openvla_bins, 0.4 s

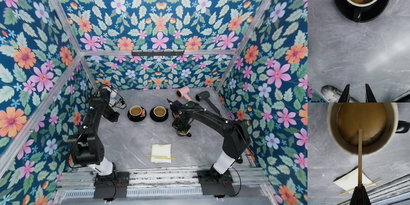R 161 193 821, -10 70 71, 77 50 -38, 5. L -254 109 820, 12 50 86, 81 46 -38, 21. Camera 876, 0 -64 -77

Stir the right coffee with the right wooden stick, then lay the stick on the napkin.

130 109 128 93 120 168 0 128 128 128 128 128 128 58
